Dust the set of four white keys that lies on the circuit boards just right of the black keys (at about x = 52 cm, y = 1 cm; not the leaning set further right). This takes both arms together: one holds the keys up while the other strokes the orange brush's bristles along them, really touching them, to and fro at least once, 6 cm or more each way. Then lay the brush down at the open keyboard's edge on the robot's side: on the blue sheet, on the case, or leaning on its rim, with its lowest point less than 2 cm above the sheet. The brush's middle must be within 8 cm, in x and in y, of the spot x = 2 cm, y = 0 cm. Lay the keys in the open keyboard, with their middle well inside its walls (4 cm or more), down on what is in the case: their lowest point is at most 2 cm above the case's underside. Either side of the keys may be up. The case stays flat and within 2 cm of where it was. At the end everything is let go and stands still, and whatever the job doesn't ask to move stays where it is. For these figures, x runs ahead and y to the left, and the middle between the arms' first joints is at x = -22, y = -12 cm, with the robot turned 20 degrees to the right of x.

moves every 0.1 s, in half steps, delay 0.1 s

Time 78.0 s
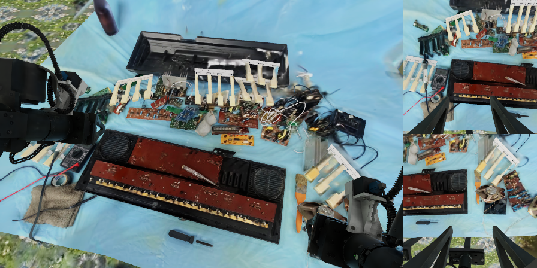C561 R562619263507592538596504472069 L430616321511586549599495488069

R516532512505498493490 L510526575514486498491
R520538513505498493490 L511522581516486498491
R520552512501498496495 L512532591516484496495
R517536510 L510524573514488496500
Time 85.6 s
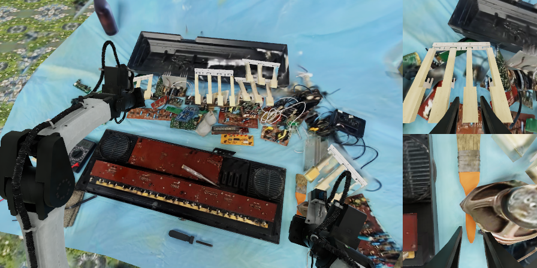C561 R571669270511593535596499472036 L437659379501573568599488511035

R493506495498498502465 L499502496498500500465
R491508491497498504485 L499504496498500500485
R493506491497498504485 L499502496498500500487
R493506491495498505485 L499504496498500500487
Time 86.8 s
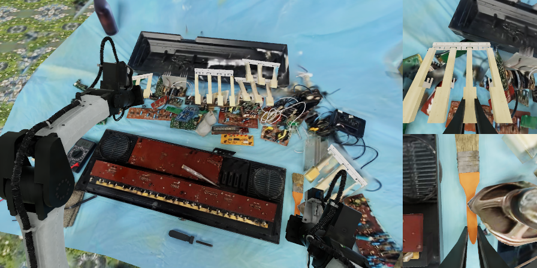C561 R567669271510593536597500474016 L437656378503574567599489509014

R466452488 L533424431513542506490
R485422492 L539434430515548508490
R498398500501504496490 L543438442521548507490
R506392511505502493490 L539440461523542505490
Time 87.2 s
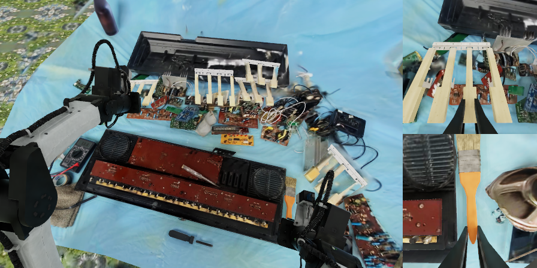C561 R561666266507595529596502473016 L441652367513575565599492489014

R505378524511498492490 L539438462523540503490
R501372524513496492490 L542436464525540503490
R499370522513496492490 L541436460523540503490
R481372527513488492490 L543438456523540503490
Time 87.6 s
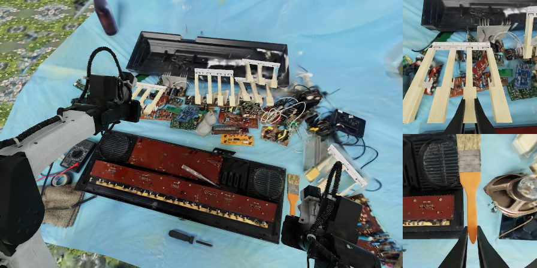C561 R560654268506595529597502474016 L444651360523573564596495472014

R465378527511480492490 L544438454523542503490
R455386526511478492490 L544442452523540503490
R449390527511474492490 L542444452523540503490
R445392527513472490490 L542446452522540501490
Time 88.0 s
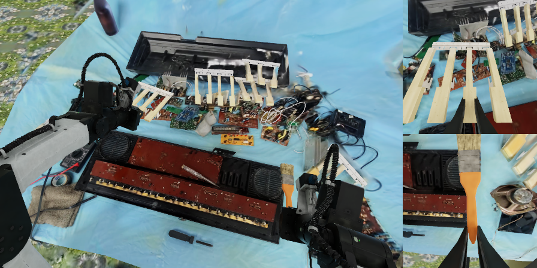C561 R553643271503596529599502485016 L447648353532571563590498456014

R442392532513468490490 L544448452520542501490
R461412525513476492490 L538450465518532500490
R461420525513476492490 L539452461518534502490
R451430527511474492490 L542454452518536502490
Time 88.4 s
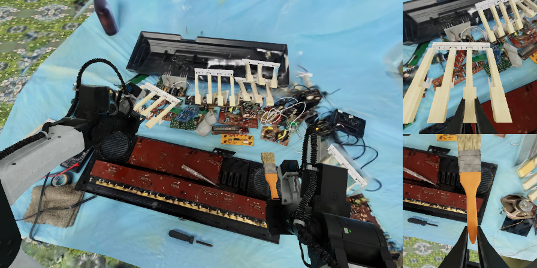C561 R544634275499595530600501499016 L450646348540569560582502443014

R438426532511468492490 L545456442516540502490
R427436540511466492490 L548454439516542502490
R429446540511468494490 L550456437516544502490
R429456540511470494490 L549464431514544502490
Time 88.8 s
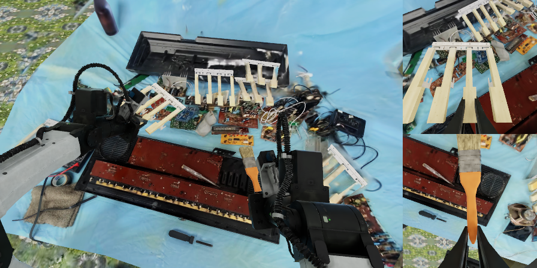C561 R530630279494596529599501517016 L454643343548566557572508431015

R429464542511472494490 L550470423510546503490
R433466541513478494490 L550474421509546505490
R441468540516482496490 L548474423508544503490
R466464535516490496490 L538478436504534501490
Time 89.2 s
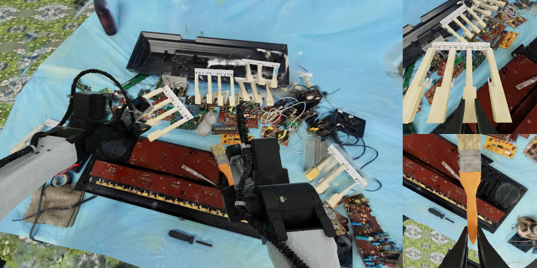C561 R517632281491597524595501532016 L459641336556565551557514419015

R476466535518498498490 L534480437504530501490
R481466537520502497490 L532482439502528502490
R477468537520502497490 L532482437502528500490
R479470541520502497490 L530480439502526500490
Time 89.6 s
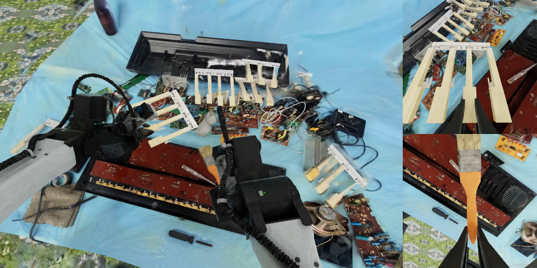C561 R513633281490597522594502535016 L461640332560565547548518414015

R484468545522504499490 L527484444500524498490
R490464546524506499490 L525486448500520498490
R488462546524506499490 L525486448500520498490
R488462546524504499490 L525484448500520498490
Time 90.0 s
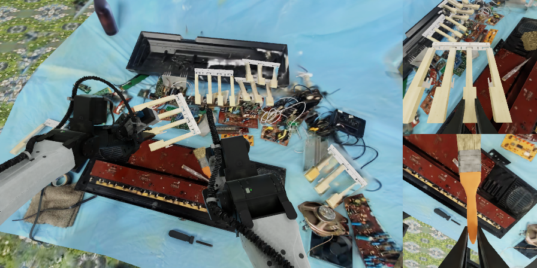C561 R510635282490597521594502535016 L462640329563565543541520411015

R486466546524504499490 L525482448500520498490
R490462546524504499490 L524482450498518498490
R494458545524504499490 L522484455497514496490
R498458543524504499490 L519486459497510496490
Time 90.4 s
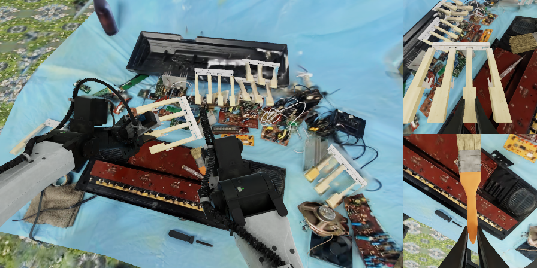C561 R508636282491597521594501535016 L464639327564565541537521409015

R500456542524504501490 L517484463497510496490
R500454542524504501490 L517484463497508496490
R500454542524504501490 L518484465497508496490
R499458536522504499490 L514486470497508496490
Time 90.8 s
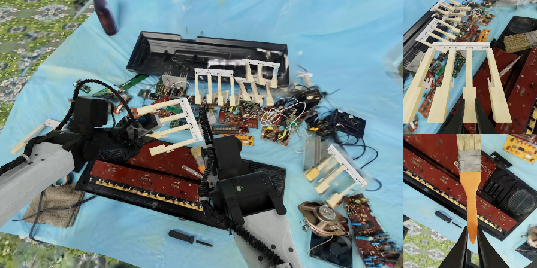C561 R508635284491597524594500534016 L465638325565565540535521409015

R499468526516502500490 L508494483497504496490
R502480512510502501490 L503502492
R501488504 L499506496
R500490500
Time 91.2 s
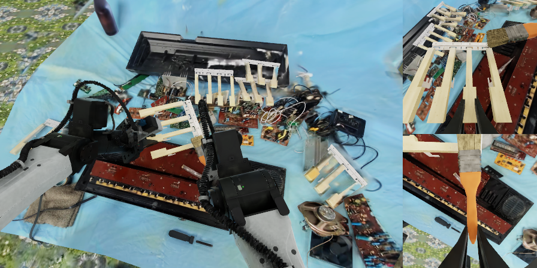C561 R508632288492595530594498533016 L466637323567564538533519408015

R502490498
R501492496
R501492496
R501498496
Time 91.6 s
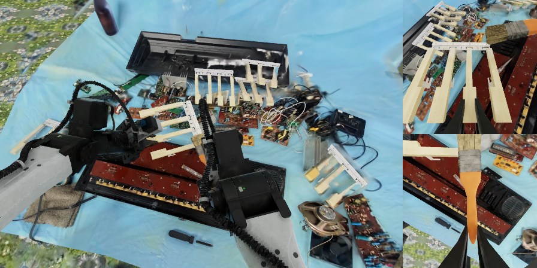C561 R508630288491594532594498533016 L466637323567564537533519408015

hold
R500506498
R500506498
R500506498
R500506498
R500506498
R500506498
R500504498
R500504498
R500504498
R500504498
R520504501 L513484504503504490490
R541504507 L523468507506506481490
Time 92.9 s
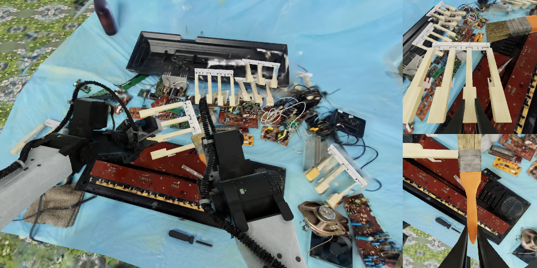C561 R508630288491594532594498533016 L466637322567564537533519408015

R535504505 L528460510509508477490
R522504501 L528456514511508476490
R487504496498492500490 L522464513510506483490
R471504492498492500490 L515474510508504487490
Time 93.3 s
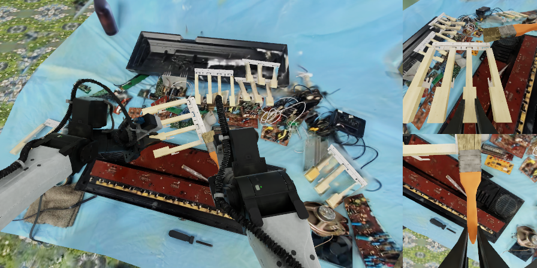C561 R514630289493594532596497529016 L469633323574557536532517407015

R443504483498492500490 L509480509507502491490
R424504478 L507484509507502493490
R413506471 L507484509507502495490
R417506467 L507484509507502495490
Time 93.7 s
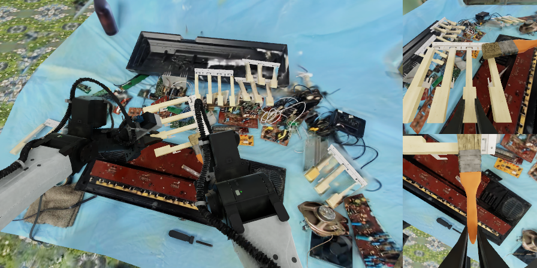C561 R502630287490594533594497535016 L470632323575556536532517407015

R439506470496506499490 L507486509507502495490
R460506473496506499490 L505488507505502495490
R496508486496506497490 L505490505
R517508494494502497490 L504494503
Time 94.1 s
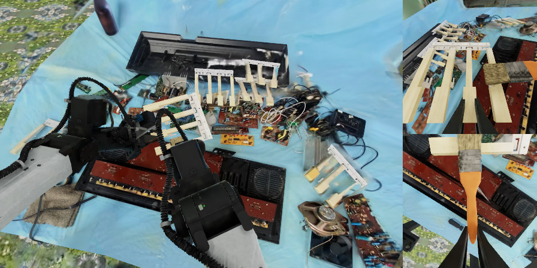C561 R494630285491594534594498533016 L470631324576554537532519407015

R547508504494500497490 L504494501
R570510511492498497490 L504496501
R593510514492498497490
R598512509491498495490
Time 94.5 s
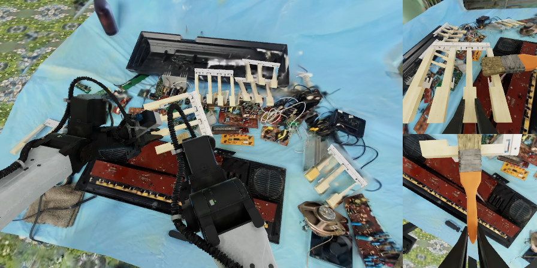C561 R502629289491593536595497531016 L471631324576553537532519407015

R575512500490494497490
R555514491490492497490 L500500500
R518514482490492497490
R493514477490494497490
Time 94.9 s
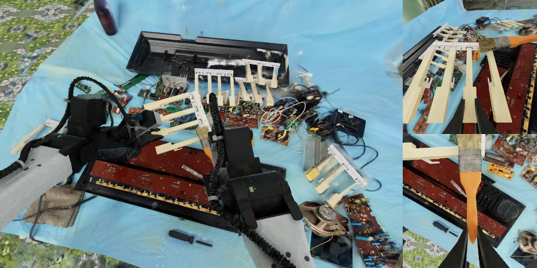C561 R512629292491593536595497531016 L471630324577552537532519407015

R459514467488494498490
R436514460488496498490 L500498500
R415514453488496498490
R415514449488498498490
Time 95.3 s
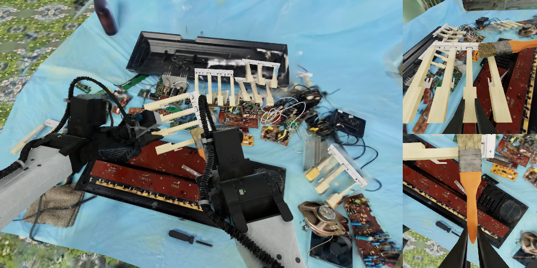C561 R502629289489593536594498535016 L471630324577552537532519407015

R442514455489504495490 L500500502500500500490
R465514462489506495490
R501514478489508493490
R522514487489504493490 L498500502
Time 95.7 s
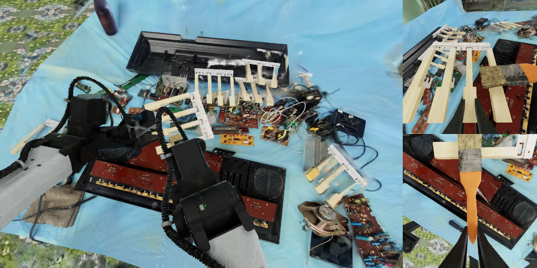C561 R493629286489593536594498534016 L471630324577552536531519407015

R554514499489502493490
R576512508491500493490 L498500502
R594512512491500495490
R587514505489498495490
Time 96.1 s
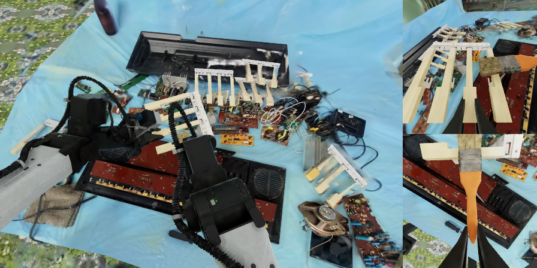C561 R502629289491593536595497531016 L471630324577552536531519407015

R566514495489494495490
R549514489487492496490 L500498500
R543514486488492498490
R530514484488494498490 L496504501500498502490
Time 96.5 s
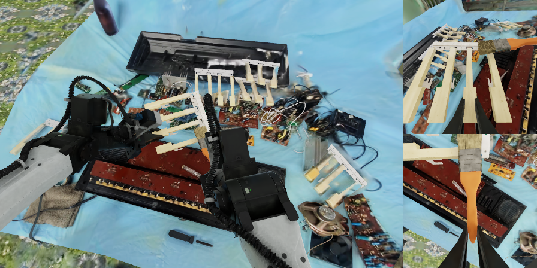C561 R510629291491593537595497532016 L471630324577552536531518407015

R520514483490496497490 L492512501499496506490
R510514481490496497490 L488516500499496510490
R508514481488498498490 L484522500498494512490
R507514479488498498490 L480528499496492515490
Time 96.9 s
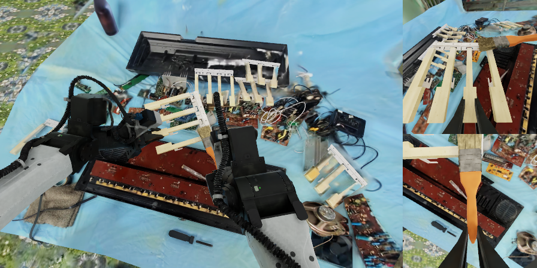C561 R512629292491593536595497532016 L471630324577553536532518407015

R507514479488498498490 L477532497496492517490
R506512483490498497490 L477534497494492519490
R505510489494498499490 L477534495494492519490
R501508494 L479530497496494517490
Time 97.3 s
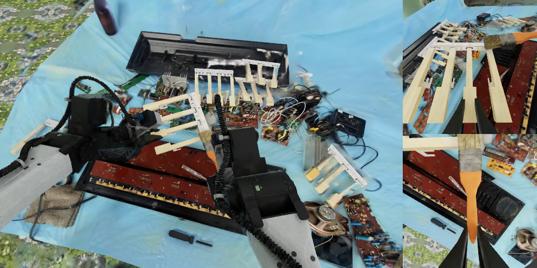C561 R513630289492594532594497533016 L469632324574556538533518407015

R500506500 L483526496498496512490
R498504502 L485524494497496510490
R498504502 L487522494497496510490
R498504502 L487522494497498510490
R499502504 L487522494497498510490
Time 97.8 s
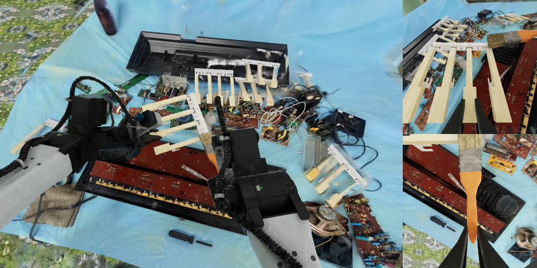C561 R514631288492595531594497533016 L469633324572557538534519408015

R499500506 L489520493497498508490
R499500506 L491516495497498506490
R499500506 L493514495
R499500506 L497510494
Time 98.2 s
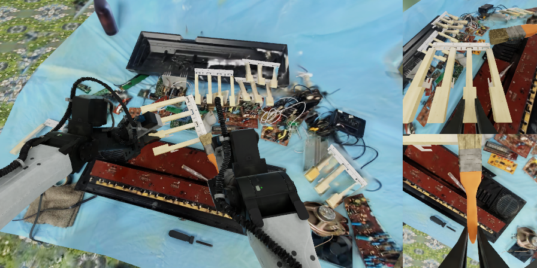C561 R514631288492595531594497533016 L468634324570560539534520408015

R499500506 L497508494
R499500506 L499506494
R499498506 L499506494
R499498504 L499504496
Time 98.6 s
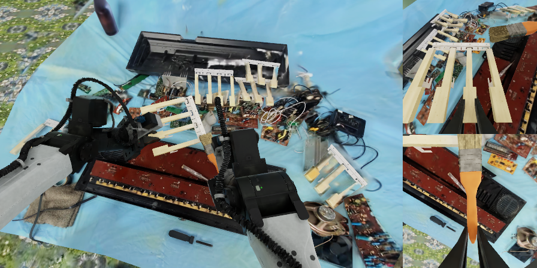C561 R514631288492595531594497533016 L467635324570561538534519408015

hold
hold
hold
hold
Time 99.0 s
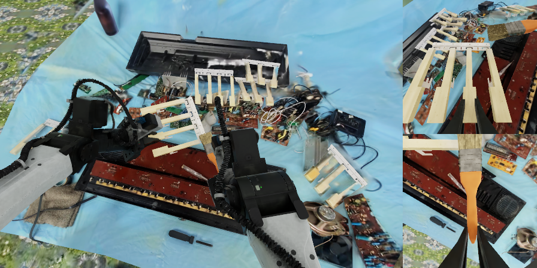C561 R514631289492595531594497533016 L467635324570561538534519408015

hold
R498504482500496500490 L500500500498496500490
R495510464500492500490 L500500498498494500490
R488518437500484500490 L498502500494488501490
R480508422504478501490 L496502501492480501490
R474494427511474505490 L496496503494478499490
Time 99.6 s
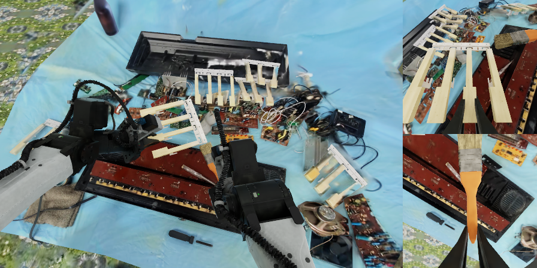C561 R514637281493596526593497537016 L466637323567563538537517408015

R448496446511466507490 L496494503494474499490
R429506463509460507490 L497488506494470499490
R432506477507464507490 L498482512498474500490
R427510483505462507490 L498482514498474500490
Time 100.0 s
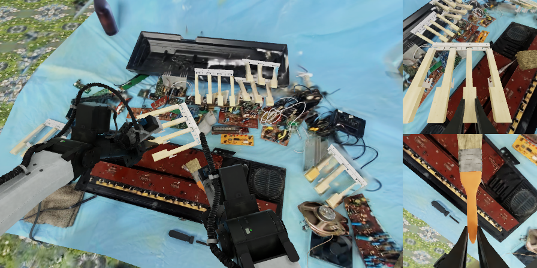C561 R506640273487596526585497552016 L466639322562567541546511412015

R422510488507462507490 L496484515498472500490
R426510490505464507490 L496484513498474498490
R420522486501460508490 L495486511498472498490
R420528486499460506490 L495486509498470500490
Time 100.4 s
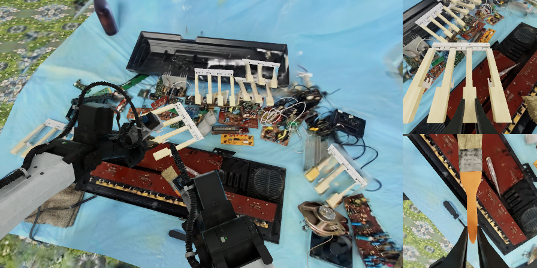C561 R496641272481595526575497566016 L465640322557569544555508417015

R428528487499464506490 L495486509498472500490
R419528483501460506490 L495486511498472500490
R417526485501458506490 L491488511496468501490
R425524486501462506490 L493488509496472501490
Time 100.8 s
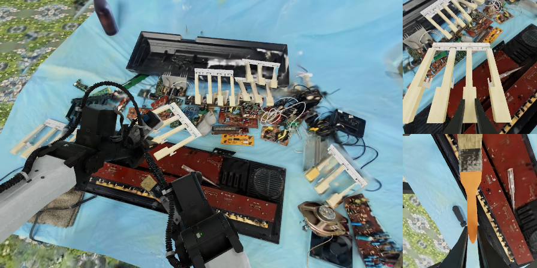C561 R485646270476595522561498579016 L464640322550572548564506423015

R421524484499460506490 L493488507496470501490
R416520489501460508490 L491488507494468501490
R420512490501462508490 L491486507496472501490
R412508493503460510490 L491486507496470501490
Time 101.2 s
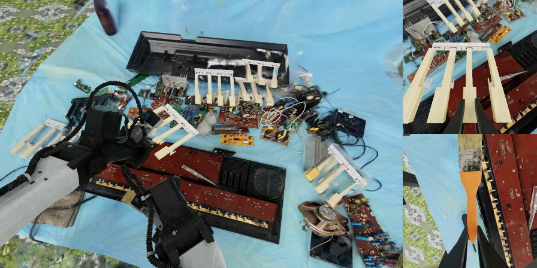C561 R475654267473595514545500589016 L463642322544575549572504431015

R407504498506458511490 L491484509496468501490
R417500501506464511490 L493480511498472500490
R429510499503470510490 L494478513498470500490
R444518501501478510490 L492476515498468500490
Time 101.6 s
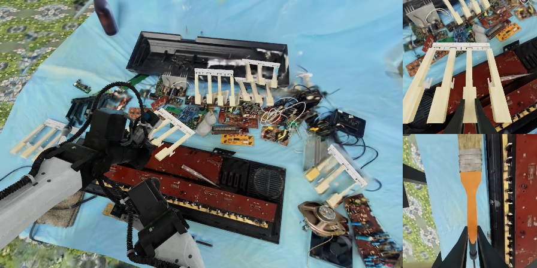C561 R464658266470595510529499596016 L462644320537579549579501439015

R461528507501488510490 L494474517498468500490
R471534510501494510490 L496472519500470500490
R479532509501498508490 L497472521502472500490
R488536502499500506490 L496476519500474500490
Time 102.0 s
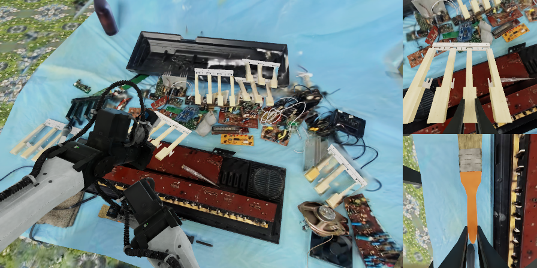C561 R461663269468594511526498596016 L461644320531581550585500448015

R491536495 L498478518500476500490
R493530493 L499478520500478500490
R491520493 L499482520500478502490
R491512493 L498486518500478502490
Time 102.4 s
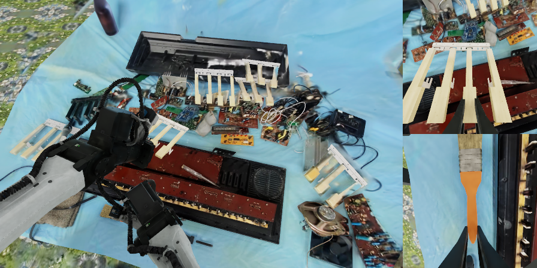C561 R460668269467594511526498596016 L461642320527582550589499455015

R493508491497498504517 L500490518498478502490
R494508489496498503517 L500494516496478503490
R496508486494498503514 L498494518496478503490
R498506484494498501500 L498494518498478502490
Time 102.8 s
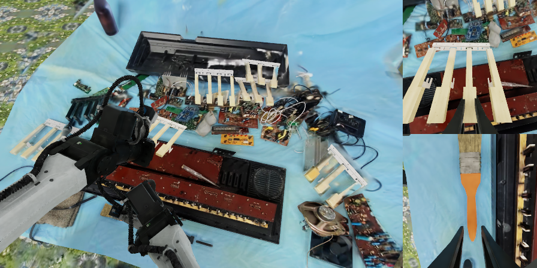C561 R460668270466593512526497596031 L461642320523584550592498462015

R500496484494498501500 L498494516499478504490
R502486484494498501500 L498494516499478504490
R512460484494502501500 L498494514499478504490
R522434481494504501500 L497496510499478504490
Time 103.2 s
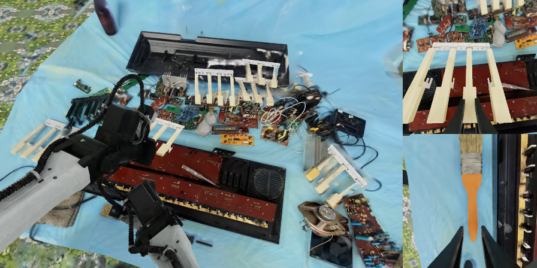C561 R460668269466593511526498597031 L461642320518585549595498468015

R541416472496508501500 L497502494499482504490
R557404470498514502500 L496506482500484502490
R561414472498516502500 L495506476500488502490
R573438460494520499500 L491510463503488504490
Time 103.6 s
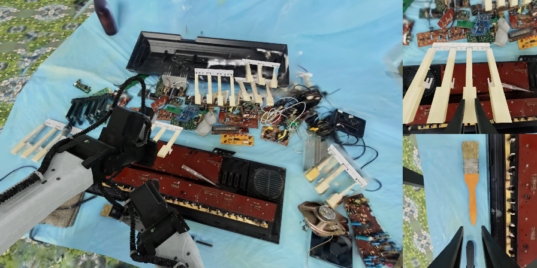C561 R465656268464592515530496595031 L460645316515587546596498473015

R580454451492522497500 L493500461506490501490
R588454446491524495500 L494496456510492501490
R565460459494518497500 L495488478512492498490
R564458463494518497500 L496490484514490498490
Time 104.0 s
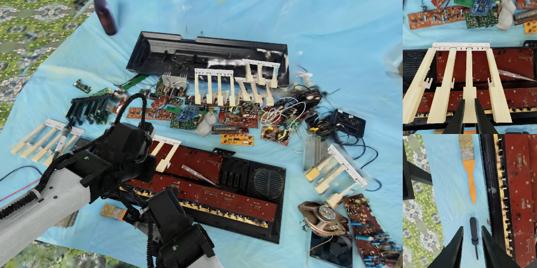C561 R476650262466592516538498592031 L459648306514589543596498473015

R571462460494520497500 L498492486514490498490
R586458452494524497500 L499496474514492498490
R567462459494520497500 L500490486514492498490
R559464460494518497500 L500488498514492498490
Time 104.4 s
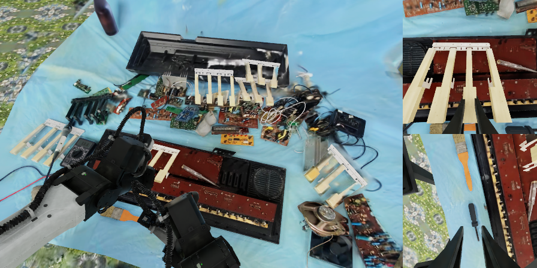C561 R485644259467592520547498588031 L459651300513589543596498473015

R555474460493516495500 L501490508516490498490
R561474460493516495500 L501496506514492498490
R557472460494516497500 L501496506514492498490
R548478463494514497500 L501492508514492498490
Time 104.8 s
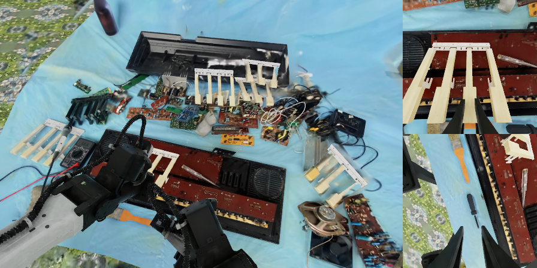C561 R492641256468592521553499585031 L458652298513589544596499474015

R540484466494510497500 L501496508512492498490
R534488467494508497500 L499498508510492499490
R530488470494508497500 L499502508510492499490
R528486470496506497500 L499504506508494499490
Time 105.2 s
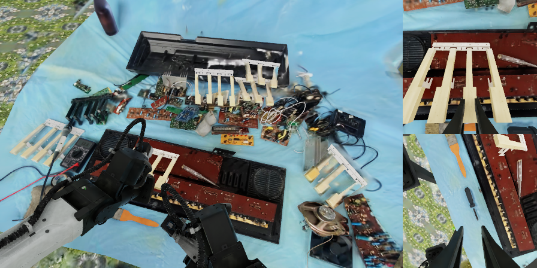C561 R496639255469593522556499583031 L458653298513588546597499474015

R525486473496506497500 L499506506508494499490
R521488475496504499500 L499508504506494499490
R517492478 L498512502504494499490
R513492480 L498510500504494499490
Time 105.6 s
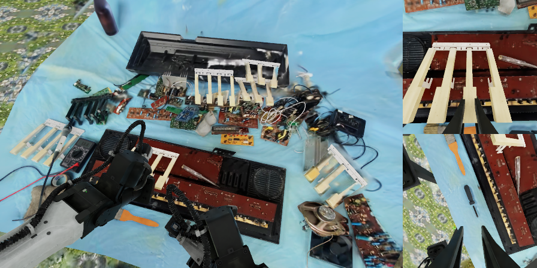C561 R498638254470593522558499581031 L458654298513586549597500474015

R510492481 L498508500502494500490
R510492481 L498506498
R510492481 L498506498
R508494483 L498506498
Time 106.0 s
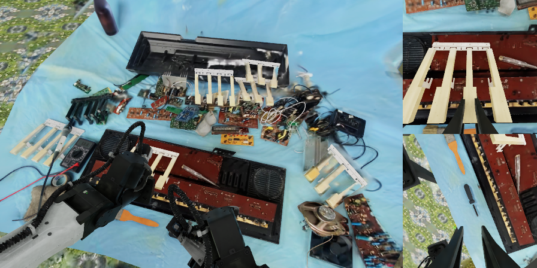C561 R498637253470593522558500581031 L458654298513586549597500475015

R507498489 L500506498
R503502494 L498504498
L498504498
L498504498
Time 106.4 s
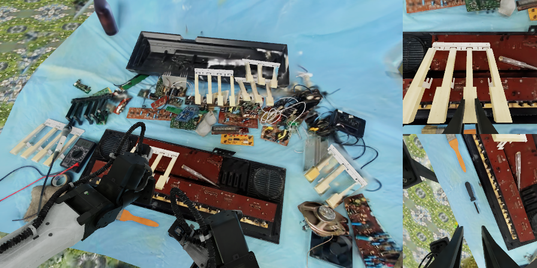C561 R499637251471593521559500581031 L459654298513586550597499476015

L496504499
L496504499
L496504499
L496504499
L496504499
L496504499
L498502498
L498502500
hold
L498502500498500500523
L498502500498500500523
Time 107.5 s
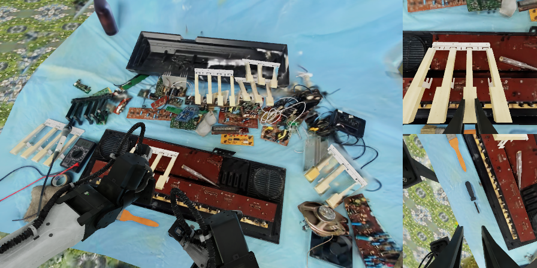C561 R499637251471593521559500581031 L458655298512586550597499477018

L498502500500500500518
L502498502
L504494503
L505492507
